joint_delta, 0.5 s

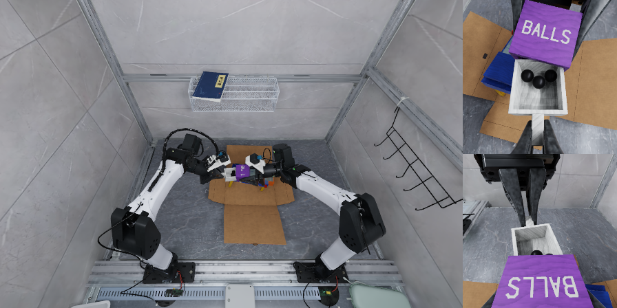R joints 27 96 69 -6 -55 -33, 330 11 224, 7 95 -31, 100 -5 7, 58. L joints -17 90 85 -60 39 54, 317 103 229, 15 -70 -70, -98 -20 -1, 10. Camera -114 64 889, 64 -1 -77, 0 -100 1

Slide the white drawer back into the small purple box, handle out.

R501499501500515501489 L517508494501580569490
